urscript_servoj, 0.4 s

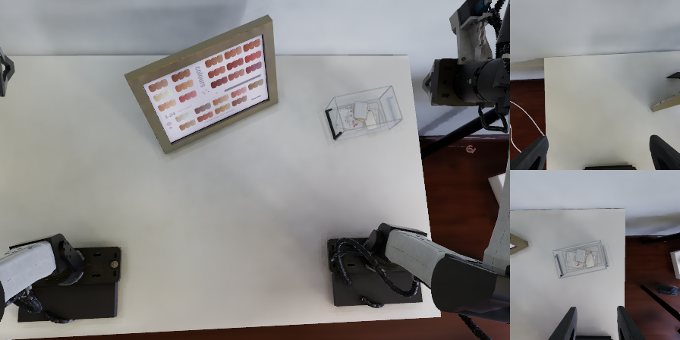R joints -13 75 86 -78 -6 -12, 271 -355 269, 39 1 -92, 0 -100 -1, 36. L joints 12 77 99 -84 7 12, 276 346 326, 48 -3 -88, -4 -100 1, 94. Camera 2 1 867, 21 -8 -97, -4 -100 7
servoj([-0.2252, 1.3167, 1.4997, -1.3675, -0.0976, -0.2017]) # right
rq_move(156) # right
servoj([0.2040, 1.3424, 1.7316, -1.4723, 0.1256, 0.2165]) # left
rq_move(0) # left

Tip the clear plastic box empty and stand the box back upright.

servoj([-0.2533, 1.3943, 1.4812, -1.3842, -0.1348, -0.0006]) # right
rq_move(158) # right
